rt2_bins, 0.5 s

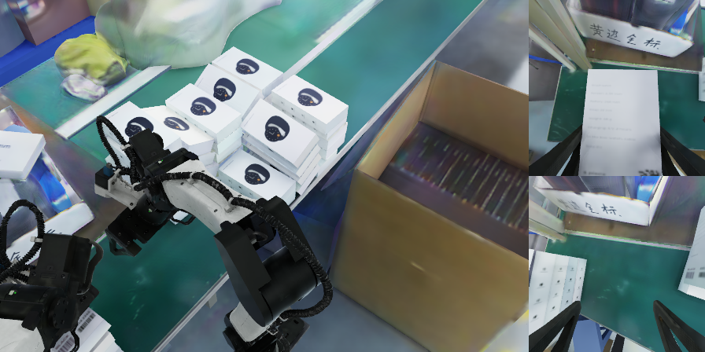R 301 -221 138, 44 35 -83, 25 -93 -26, 93. L 269 -33 166, 56 -1 -83, 10 -99 8, 79. Camera -203 -6 912, 40 -48 -78, -77 -63 -1

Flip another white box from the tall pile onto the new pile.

0 128 128 128 128 128 129 0 128 128 127 128 127 128 69
